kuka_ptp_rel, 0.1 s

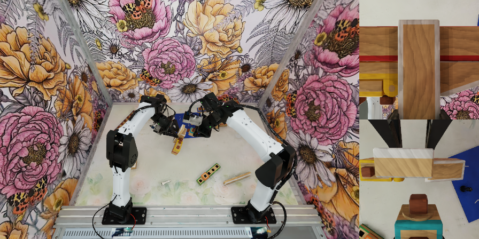R joints 33 104 108 -71 -18 -38, 325 -35 227, 15 45 -88, 96 -28 2, 31. L joints -19 120 114 -81 44 -92, 347 57 184, -20 -67 -71, 95 -31 2, 31. Camera -124 54 866, 64 -1 -77, -1 -100 1

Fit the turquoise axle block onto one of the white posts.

R: PTP_REL {A1 -0.03, A2 0.02, A3 0.05, A4 -0.03, A5 -0.04, A6 -0.04}
R: GRIP(0.0)
L: PTP_REL {A1 -0.03, A2 -0.01, A3 -0.09, A4 0.09, A5 -0.06, A6 -0.11}
L: GRIP(0.0)
